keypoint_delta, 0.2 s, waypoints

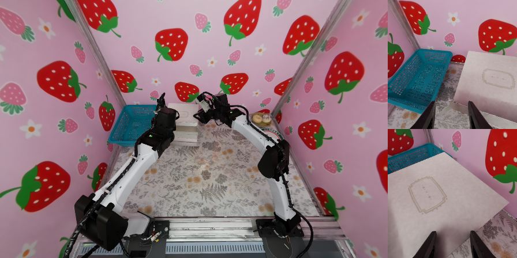R 20 566 581, -70 49 52, 61 4 79, 43. L -156 487 470, -29 38 88, 96 10 27, 42. Camera 798, 0 77 64, 100 0 0

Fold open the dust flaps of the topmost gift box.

R513468492491483501495481509 L503491517523509497512507506
